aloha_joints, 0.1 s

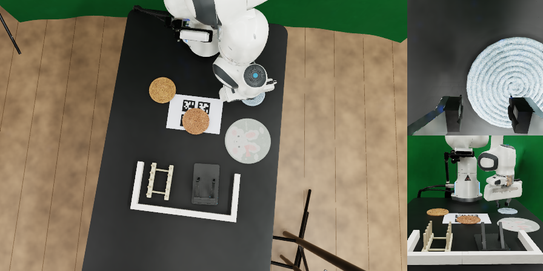R joints 22 18 2 -170 -33 184 84, 206 164 43, -13 2 -99, -27 96 6, 36. Camera 582 24 1242, -17 -1 -99, -5 100 0
[0.392, 0.306, 0.037, -2.968, -0.568, 3.211, 1.473, 0.45]

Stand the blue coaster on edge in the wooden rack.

[0.367, 0.372, 0.023, -2.953, -0.586, 3.261, 1.438, 0.44]
